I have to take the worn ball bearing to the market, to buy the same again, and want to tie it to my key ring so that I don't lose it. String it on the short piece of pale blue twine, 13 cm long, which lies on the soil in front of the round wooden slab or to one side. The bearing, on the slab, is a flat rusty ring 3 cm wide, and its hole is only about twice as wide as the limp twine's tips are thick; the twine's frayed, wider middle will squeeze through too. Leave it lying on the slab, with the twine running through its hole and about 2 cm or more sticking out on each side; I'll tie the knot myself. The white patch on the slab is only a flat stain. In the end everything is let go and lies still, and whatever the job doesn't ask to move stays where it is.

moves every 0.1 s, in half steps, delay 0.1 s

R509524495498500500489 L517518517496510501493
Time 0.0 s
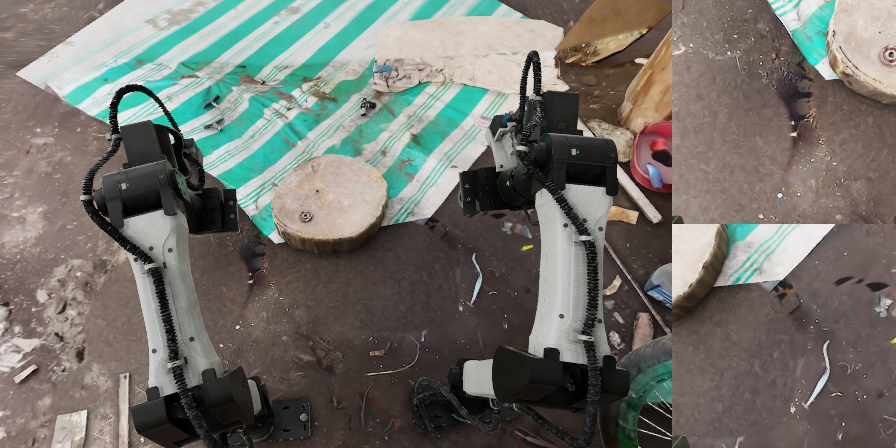C557 R565642359495588548600501508094 L444644351499589546600497509094

R518546491498500500489 L535536534491518503493
R525560486498500500494 L545548548489526504500
R526552488504500499487 L548554556489528504493
R524542492511496498488 L545550558493528505493
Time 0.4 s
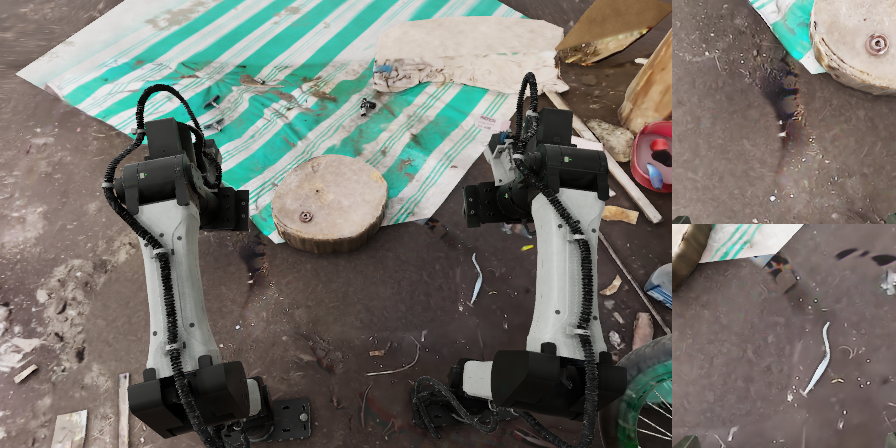C557 R569654356496591540600502506077 L450651356503592540600497499084

R521542495512496500494 L545546558495528507500
R523546496512496500488 L545546558493530507492
R523546498510494500488 L547548558493530507492
R522544500510494500494 L546548556493530507500
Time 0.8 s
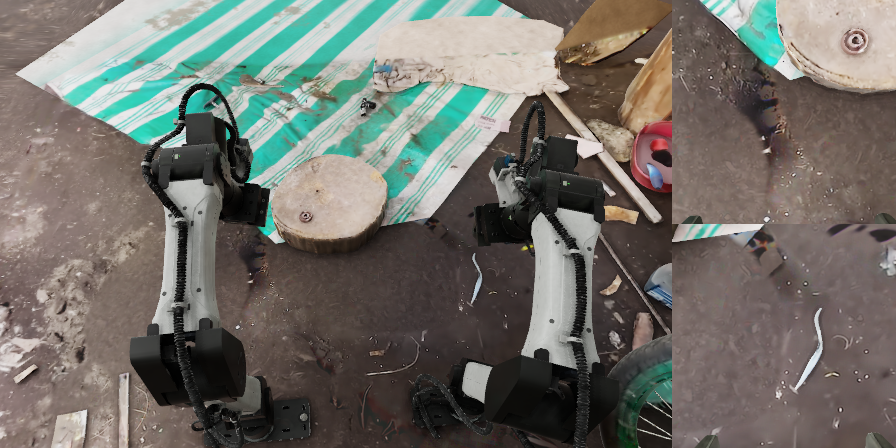C557 R573664353497592539600502505060 L458660365507594533599498484073

R522546500510494500487 L548544556493532507493
R523548498510494500487 L549542559495532507493
R521548497511494498494 L549538559495532505500
R520546499511494498488 L551534561497534506492
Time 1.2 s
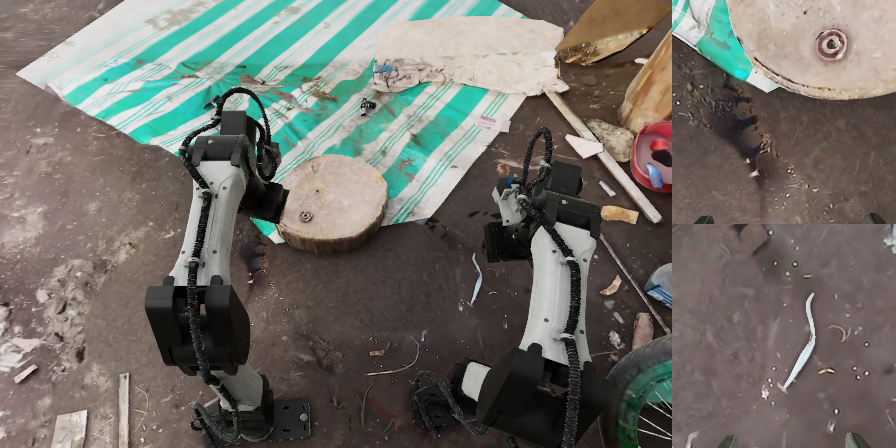C557 R577675350496593537600502505048 L466670372509596525595499469067

R522546500511494498488 L549532561497534506492
R522542500510496500494 L548530556497532506500
R515526505512496500500 L534520540497524504500
R511518506512494498488 L529516533497520504493
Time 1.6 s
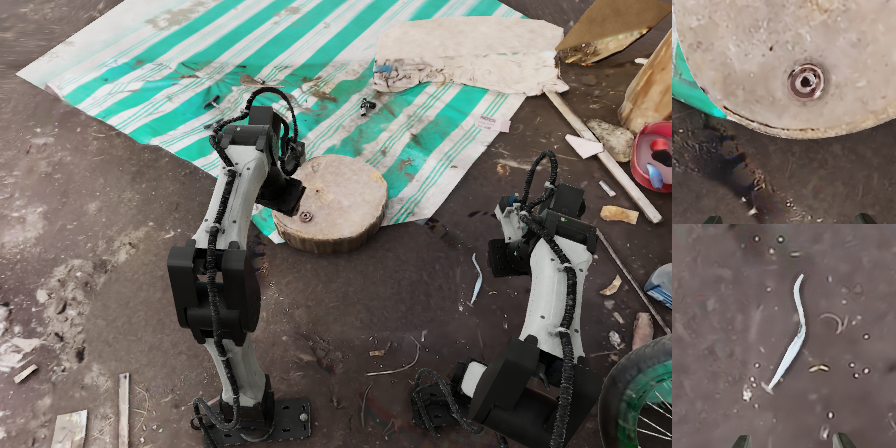C557 R581685348497593536600502505037 L473676380510598519590499456059

R509516506512494498488 L526512529498518502493
R510518504510496500494 L526514527498518502500
R508514503508496499500 L525516518496518501500
R505508505508496499500 L522514514496516501500
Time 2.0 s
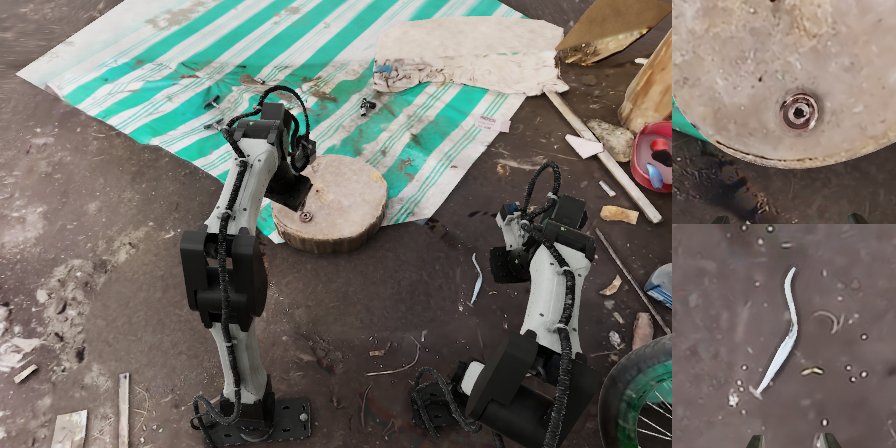C557 R583689348497593537600500506025 L476679385511598518587500450053

R503508505508496501500 L520508513496514501500
R502508502506498503500 L520506511496512501500
R502510500506498503500 L519506509496512501500
R502510500506498503500 L517510505494512501500
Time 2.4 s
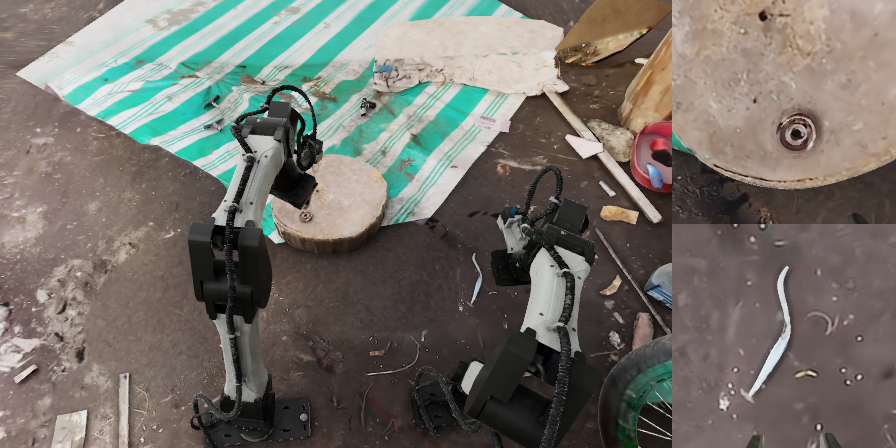C557 R584691348498593538600499507025 L478681388511598518585500447053

R500512500506498503500 L516510503494512501500
R498506502506498503500 L512506500494510501500
R497502504506498503500 L511502496494508501500
R497498506506498503500 L509500495494506499500
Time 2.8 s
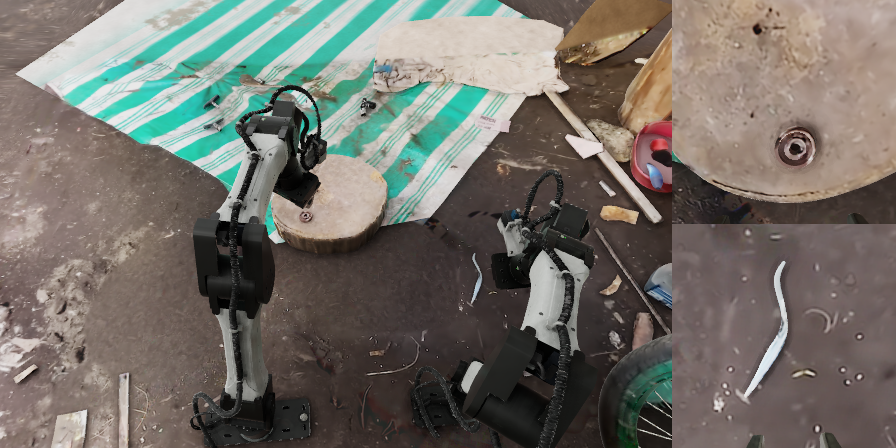C557 R585693347498593538600499507025 L479682389511598518583501444053

R495498503506498503500 L508500491494504501500
R495498503503498505500 L508502489494504501500
R496498501503498505500 L508502489494504501500
R496498501 L506502491494504501500
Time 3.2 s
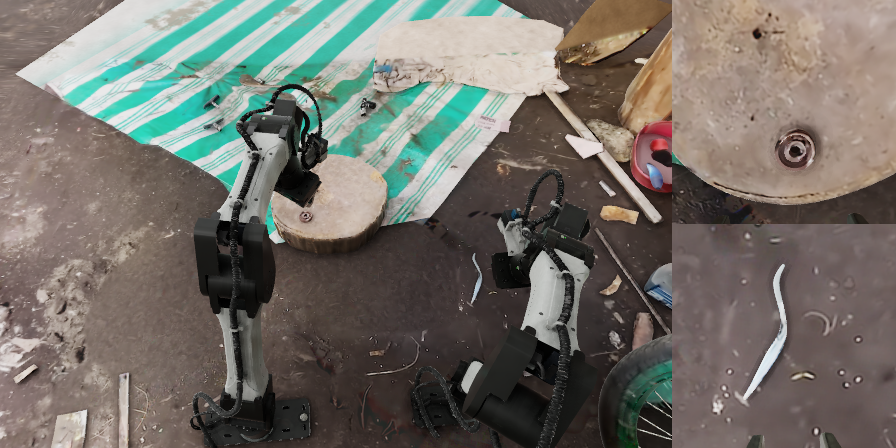C557 R585692348498592538600500507025 L480682389511598517583500444053

R496498501 L503502492
L499502496
L499500496
hold
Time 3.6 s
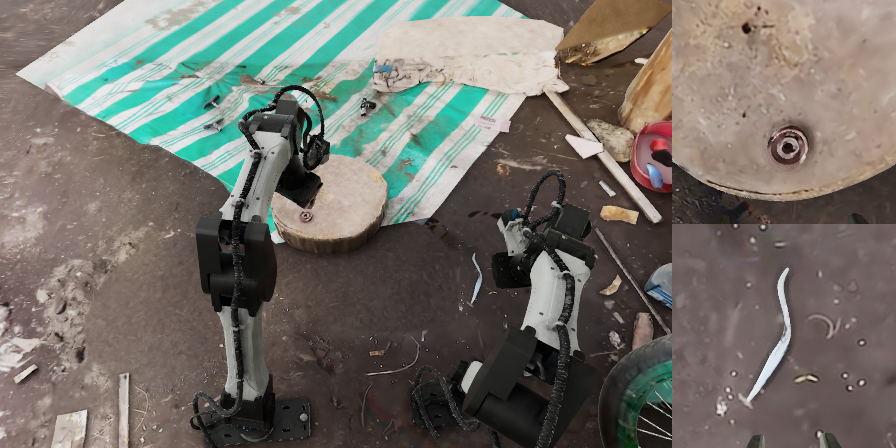C557 R584692348496592539600501508025 L480682388511598515582500443053

hold
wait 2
R499524516 L500512500
R496548534500502500500 L496526497
R498556538 L496530497
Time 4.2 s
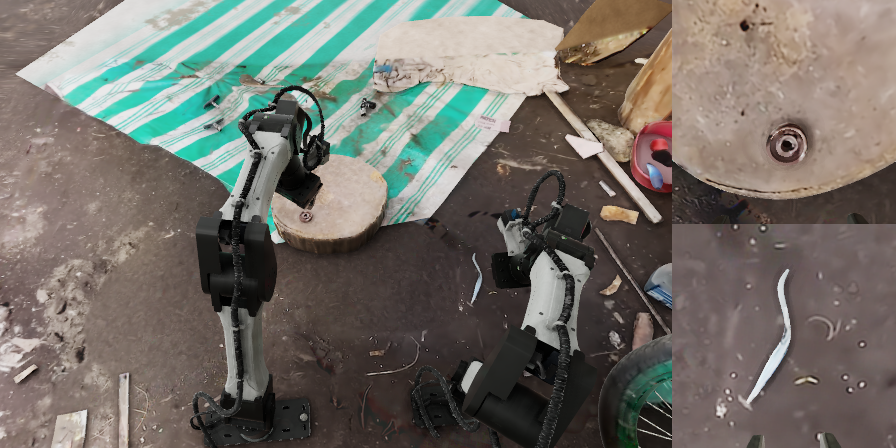C557 R584695349496592539600501508025 L480683388511599513582499442053

R499556544 L495534495
R507546546503508496500 L495524503507500497500
R509542544503508494500 L495520503509500497500
R511536534503510494500 L497510506511500498500
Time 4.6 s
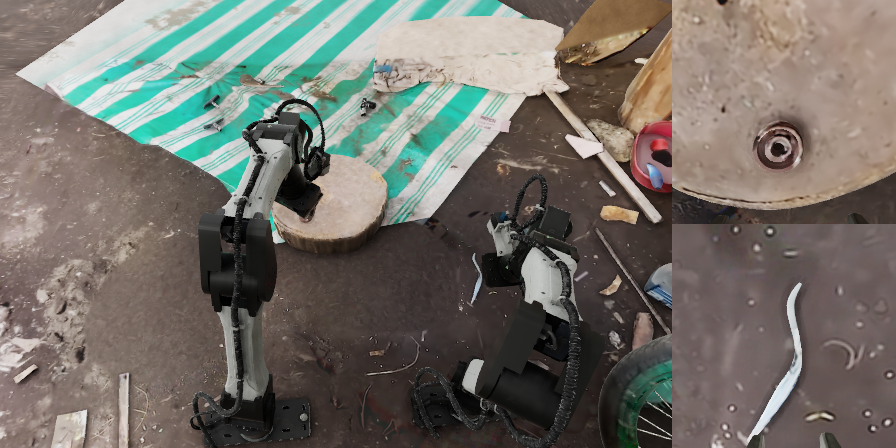C557 R582703354493592539600503509025 L480690386510599509581497442053

R512532526501508494500 L499502508511500498500
R511528520501508494500 L499498508513500496500
R510528516499506494500 L497496506511498498500
R506526511499506494500 L498498502511498498500
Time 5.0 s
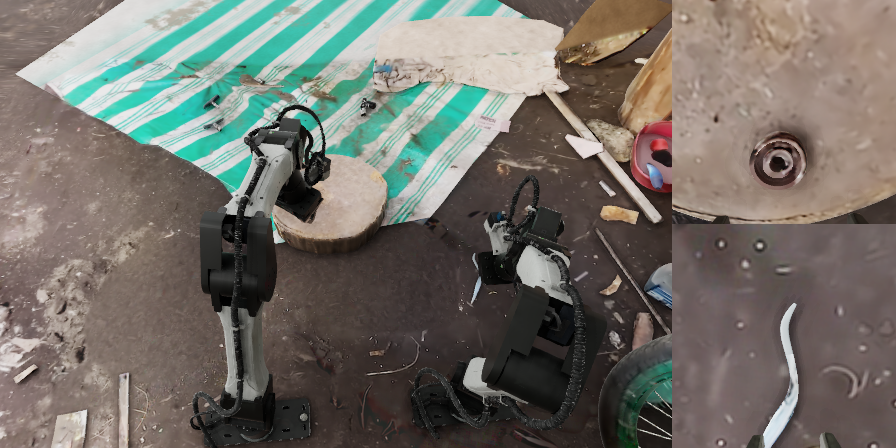C557 R583707357495591540600503507025 L480694386510599509581497442053

R506524511499506496500 L497492504511498498500
R506524511499506496500 L495492503511498498500
R506526511497504495500 L495488503511498498500
R505522507497504495500 L495488503511498498500
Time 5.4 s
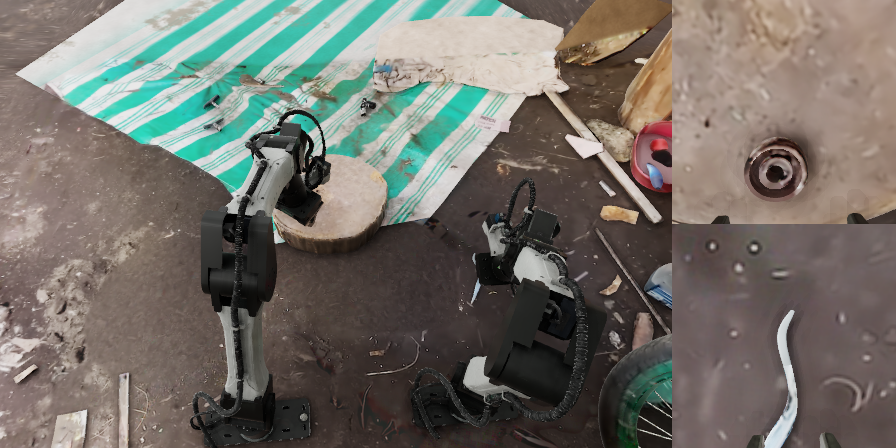C557 R583710358495591541600502507025 L480696386510599509581497442053

R505516505497504495500 L496484501511498498500
R506510503497504495500 L495480503511498498500
R506508503497504495500 L495478503511498498500
R506510501497504495500 L495478503511498498500
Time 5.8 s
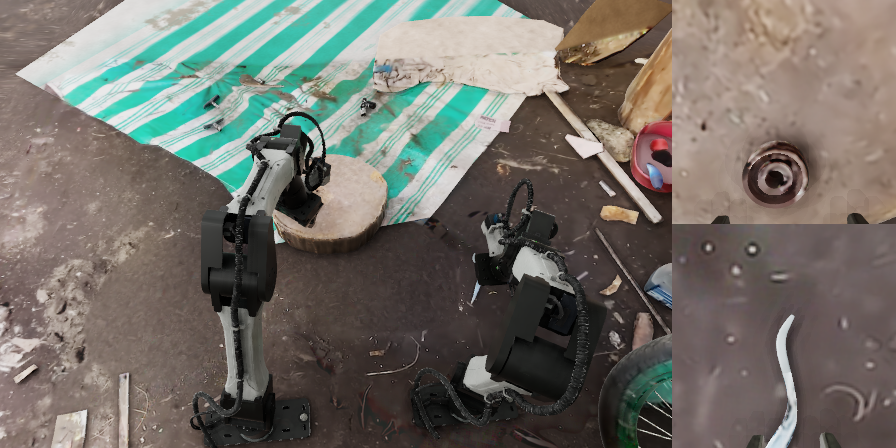C557 R583711359496591541600502507025 L480697385510599509581497442053

R506508501496504497500 L495478503511498498500
R504506501 L495480503511498498500
L495486503507498497500
L498496502
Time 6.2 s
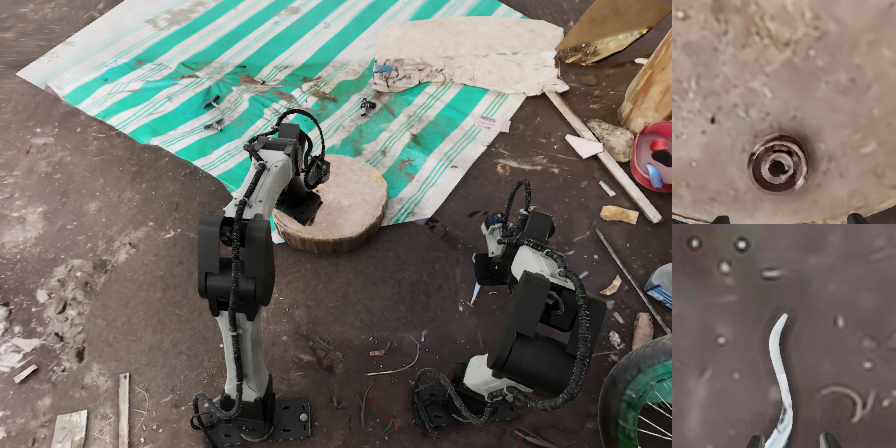C557 R584712359497592539600501505025 L479693386511598514581499442053

hold
L502504498
L502504498
L502504498
L502504498
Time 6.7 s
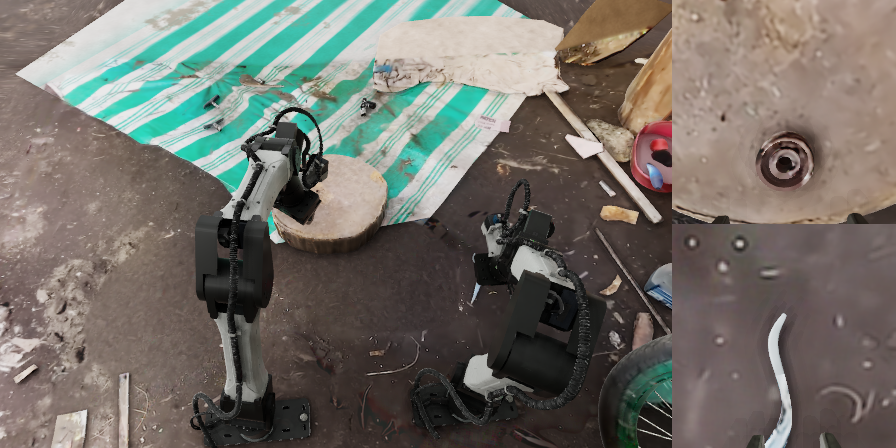C557 R584712359498592539600501505025 L479693386511598514582499442053

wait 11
R498500502 L501506504
R498504502 L505508509
R498504502 L505508509
R498508500 L506510513
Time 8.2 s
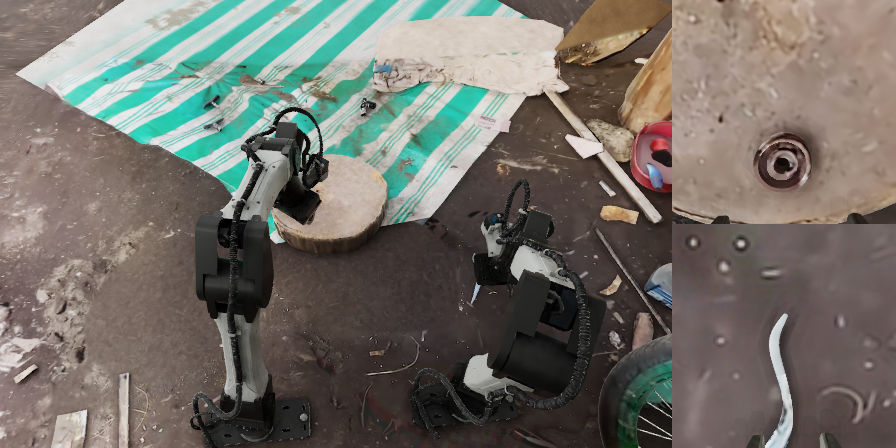C557 R584713359497592539600501505025 L479694386511598514582499442053

R498510500 L507512517
R498514500 L509512522
R496518497 L510508526
R497520493 L510508526
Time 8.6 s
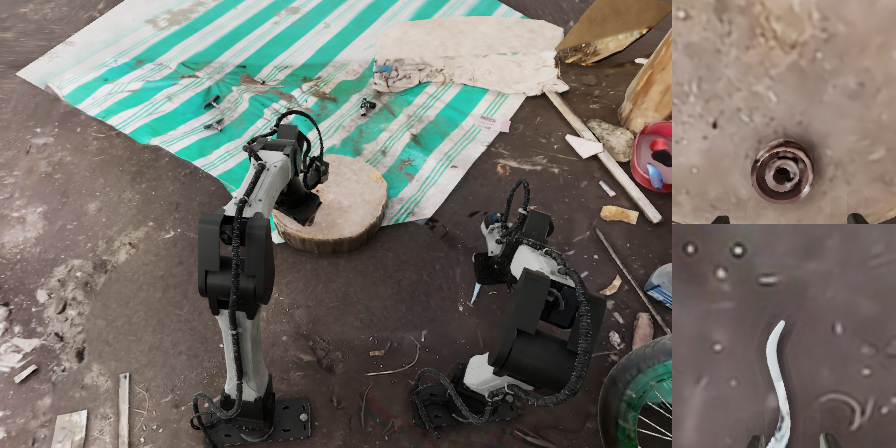C557 R584713360498592540600500505025 L479696386511599512582498442053

R495522491 L508508524
R494524489 L507506519
R494524489 L507504519
R495524491 L505504517
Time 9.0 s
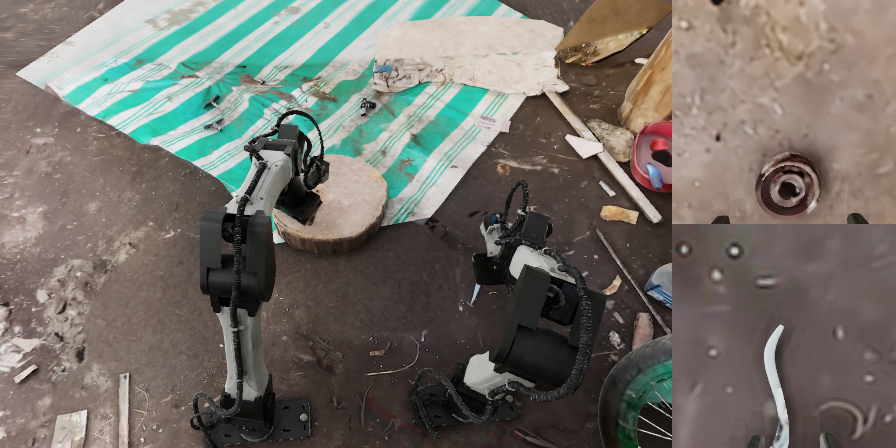C557 R584715360498592540600500505025 L479697388511599513582498442053

R495524491 L506504515
R495524491 L506502515
R494522489 L506502513
R494522489 L504500513
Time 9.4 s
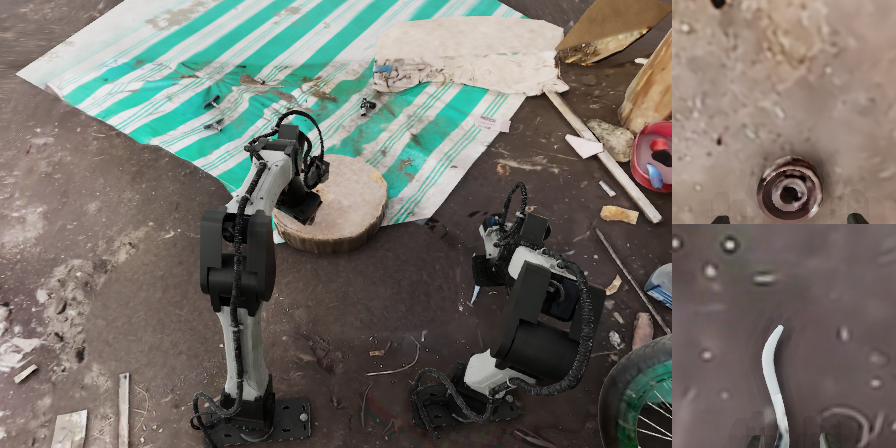C557 R584717360498592540600500505025 L479698388511599512582498442053

R494522489 L504496511
R494524489 L503496507
R495524491 L503498505
R494524489
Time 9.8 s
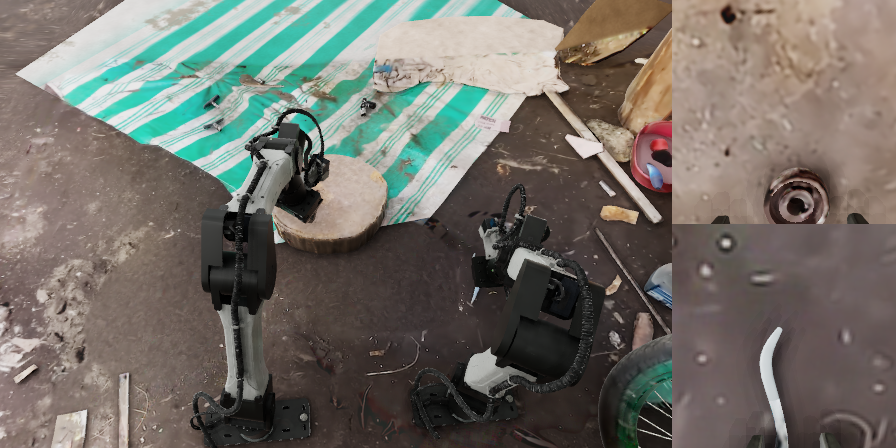C557 R584717361498591541600499505025 L479697390511598514582499443053

R500500500500500500500 L500500500
R500500500
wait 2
R495500493 L500502498
R490500488493500503500 L502506498
R486500486491500505500 L502508498
R488502486491500505500 L500512498
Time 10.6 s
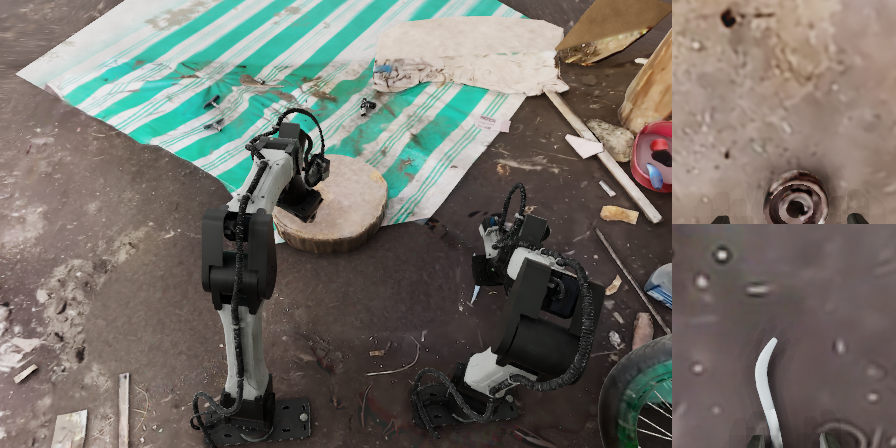C557 R584717361498591542600499506025 L480697390512598514582499443053

R492502487493502503500 L499518496
R494502487495502503475 L497518495
R494502487495502503475 L497518491
R494502487495502503493 L498518489
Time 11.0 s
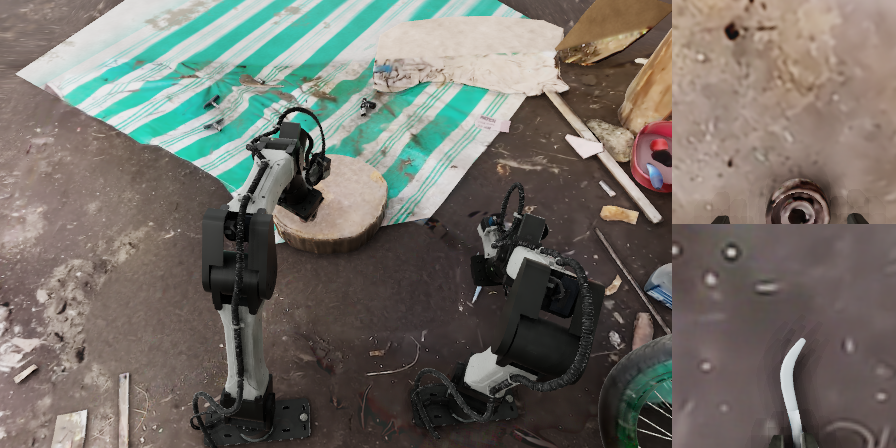C557 R584717361498591541600500506001 L480697391512598516582500442053

R496502489 L496518487
R496502489 L496518487
R497502491 L496518487
R497500491 L498514489
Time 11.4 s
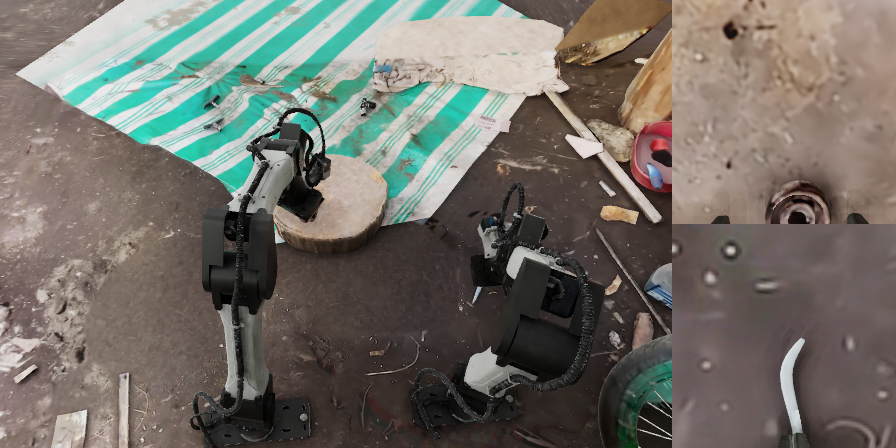C557 R584717361498591541600500505001 L480698390512598515582499442053

R497500491 L497508493
R497500493 L498504498
hold
hold
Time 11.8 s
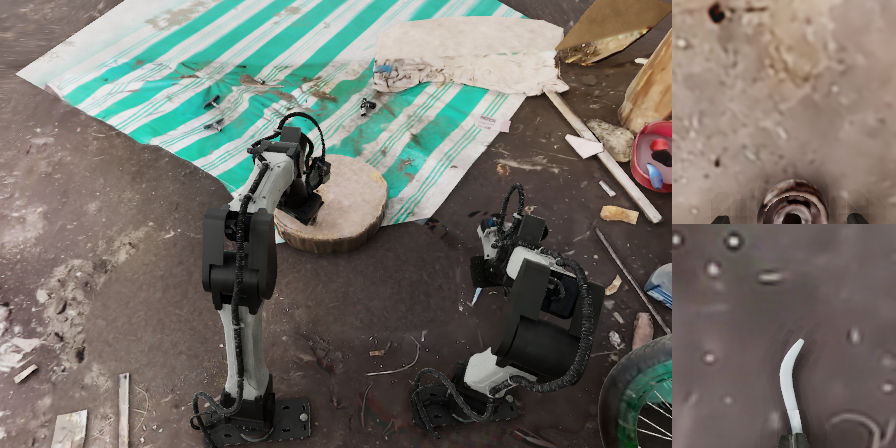C557 R583718360497592540600501505001 L480699389512598514582498442053

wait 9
L500502502
hold
hold
hold
L500508502
L500508502
L500508502
L500508502
L500508502
L500508502
L500508502
L500508502
L500508502500500500460
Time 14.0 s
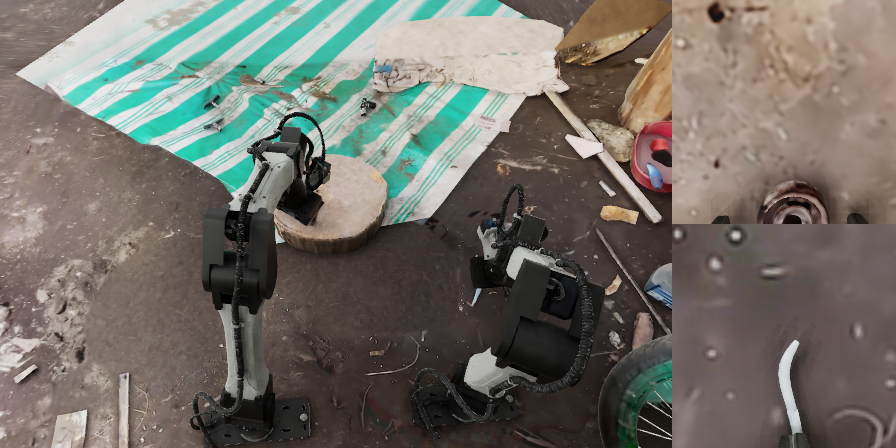C557 R583718360497592539600501505001 L480700389512598514582498443053

L500508502500500500460
L500506500500500502468
L500506500500500502470
L500506500500500502470
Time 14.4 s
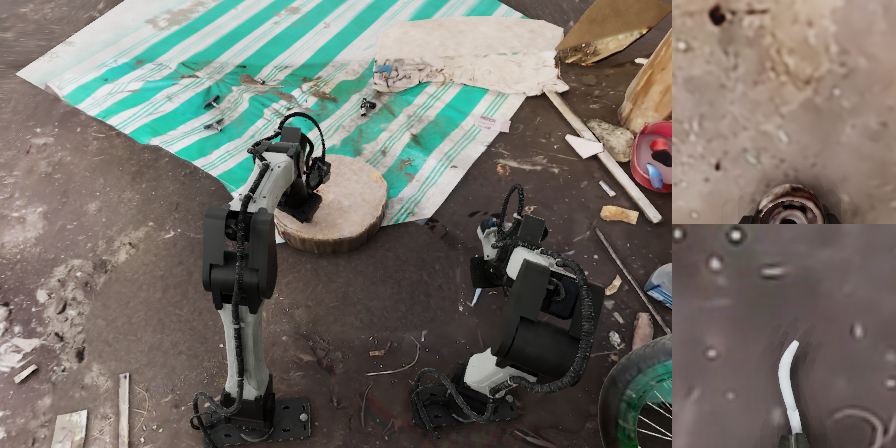C557 R583718360497592539600501505001 L480700390512598514582498443030

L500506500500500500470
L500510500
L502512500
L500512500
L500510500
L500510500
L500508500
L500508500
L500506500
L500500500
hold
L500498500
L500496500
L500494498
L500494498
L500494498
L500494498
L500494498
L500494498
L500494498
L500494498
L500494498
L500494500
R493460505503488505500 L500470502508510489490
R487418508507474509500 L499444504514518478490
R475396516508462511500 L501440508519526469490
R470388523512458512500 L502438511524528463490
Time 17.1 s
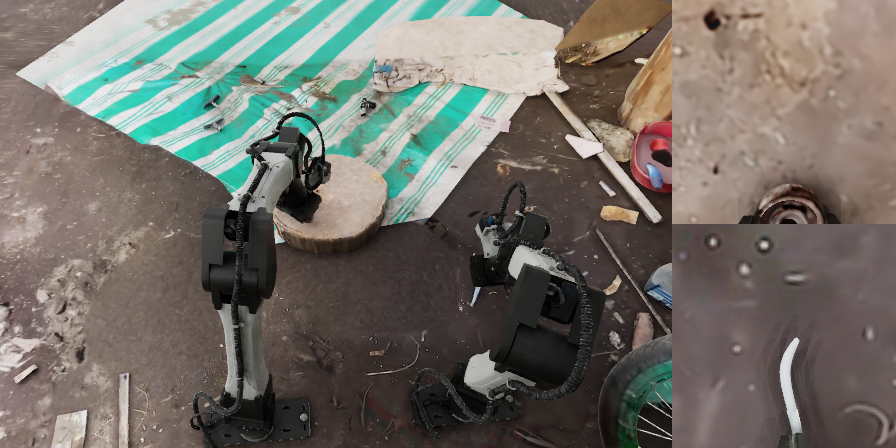C557 R581707363490589544599503516001 L479700390519597514578494438030

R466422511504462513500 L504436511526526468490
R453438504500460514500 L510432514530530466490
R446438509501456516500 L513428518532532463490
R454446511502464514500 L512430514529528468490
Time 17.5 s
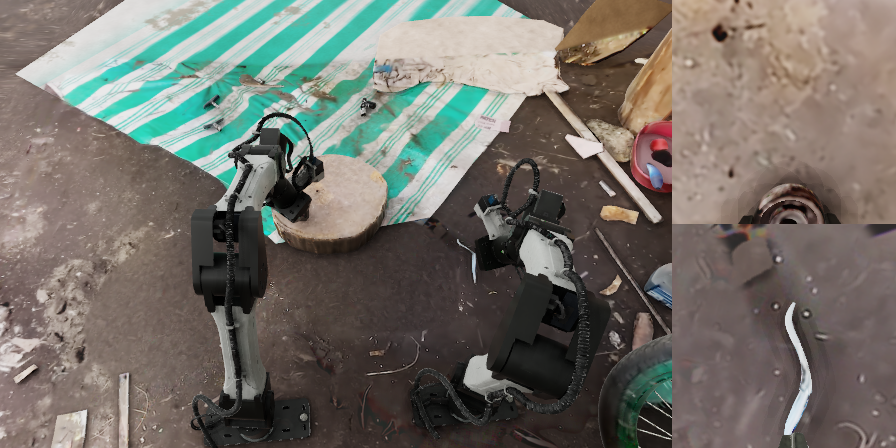C557 R577697365479587545595507530000 L479699391532593517572488431030

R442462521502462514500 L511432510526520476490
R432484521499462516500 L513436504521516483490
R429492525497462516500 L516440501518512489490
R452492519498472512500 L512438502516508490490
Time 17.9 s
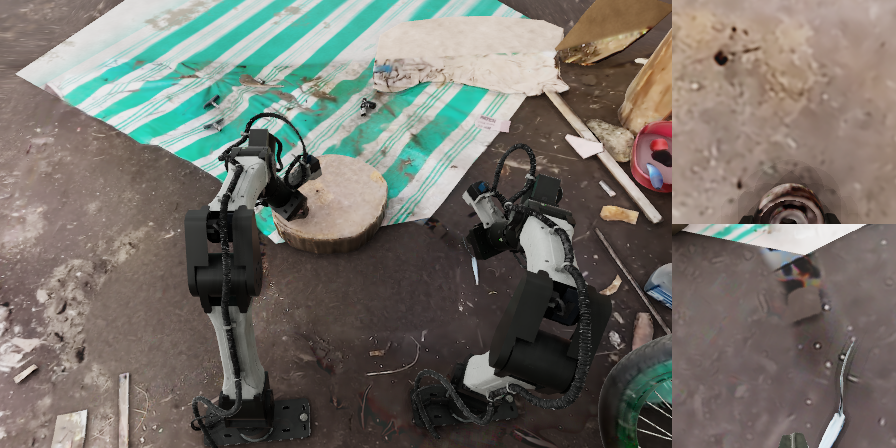C557 R568693369466583544588511547000 L479698393539590519567487427030

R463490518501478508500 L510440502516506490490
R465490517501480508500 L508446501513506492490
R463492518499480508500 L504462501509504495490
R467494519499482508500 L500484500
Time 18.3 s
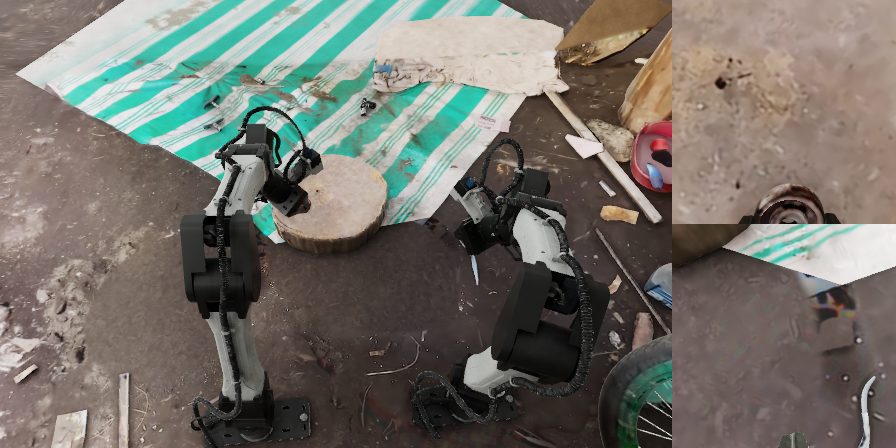C557 R563692372460581542583513555000 L480691393543587524564489424030

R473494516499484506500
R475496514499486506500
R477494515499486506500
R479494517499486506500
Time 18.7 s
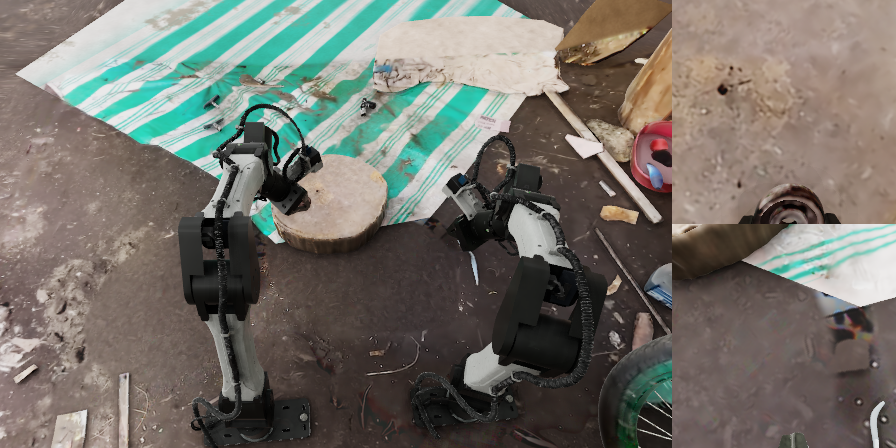C557 R560691374456580541580514559000 L480691393544587525564490424030

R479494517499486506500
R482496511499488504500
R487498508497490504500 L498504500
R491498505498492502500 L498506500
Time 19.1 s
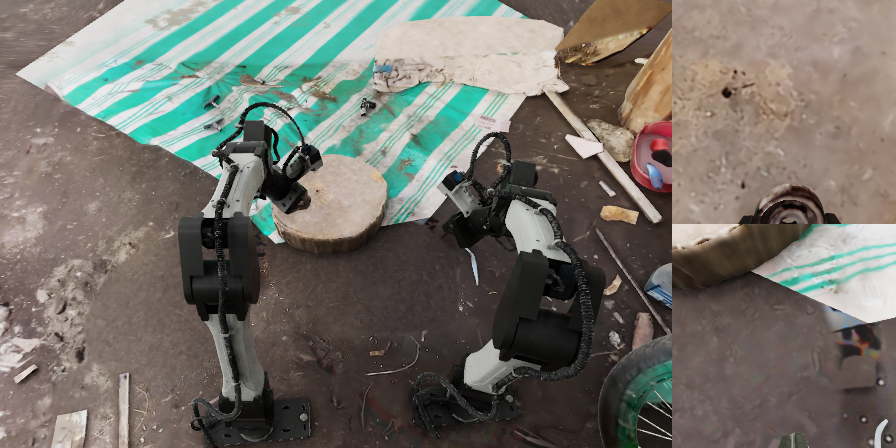C557 R558691375454579540577514562000 L480690393544586525564490424030

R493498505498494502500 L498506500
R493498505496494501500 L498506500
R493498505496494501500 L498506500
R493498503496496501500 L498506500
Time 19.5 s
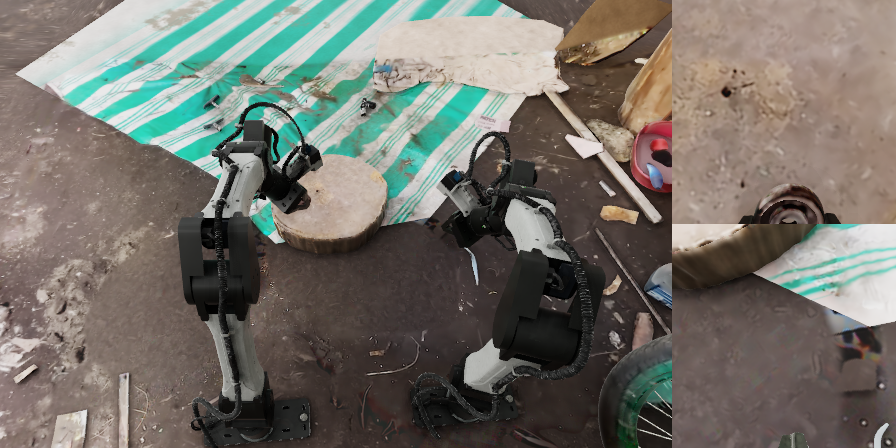C557 R558691376453579540577513563000 L480690393544586525564490424030

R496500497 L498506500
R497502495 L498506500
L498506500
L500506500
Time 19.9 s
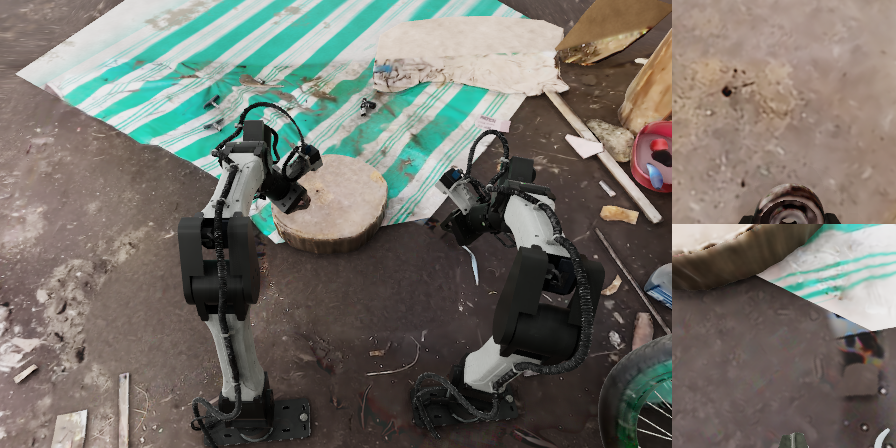C557 R557691376453579538576515564000 L480690393544586525564490424030

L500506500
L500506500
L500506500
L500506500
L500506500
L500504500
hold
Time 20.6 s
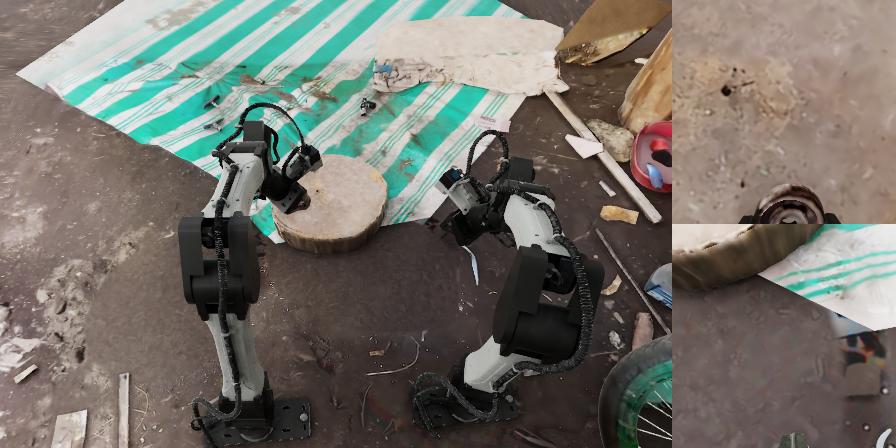C557 R557691376452579538576515564000 L480690393544587525564490424030

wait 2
R526498490497512493514
R551496476492526487508
R575492466489538480509
R590488456486546475500
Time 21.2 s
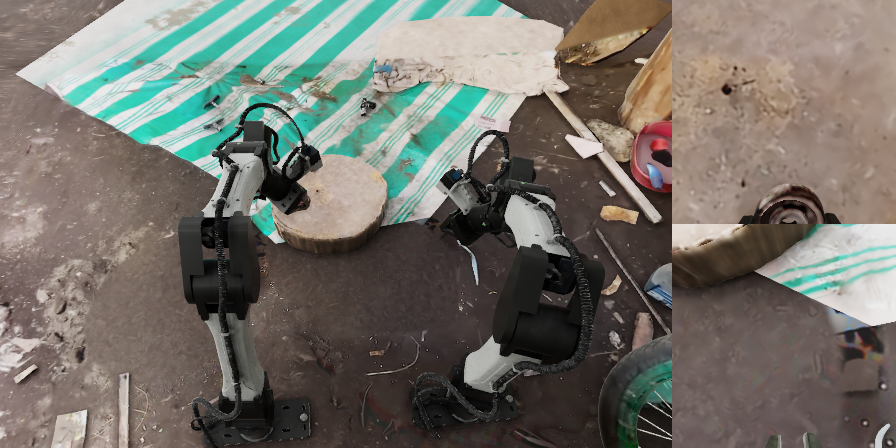C557 R562690375459582539581514557011 L480690393543587525564490424030

R571490461489536480500
R564498458487536480506
R561502459487534482506
R564500458487536480500
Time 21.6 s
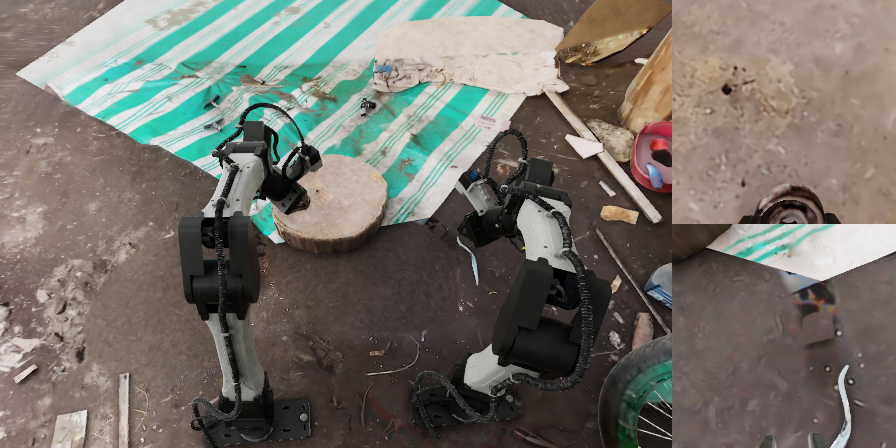C557 R569689372469586541588510546017 L480690393543587525564490424030

R551500462488528484500
R544502465490524484507
R542502466490524486507
R544500467492524487500
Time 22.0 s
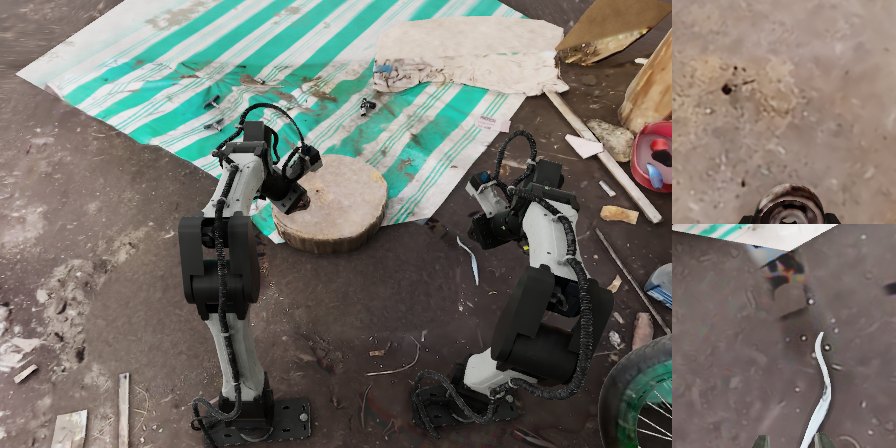C557 R574689369477589540592508537024 L480690393543587525564490424030

R542498468494522487500
R537498470494520487500
R535498471494520487500
R535498471494520487500
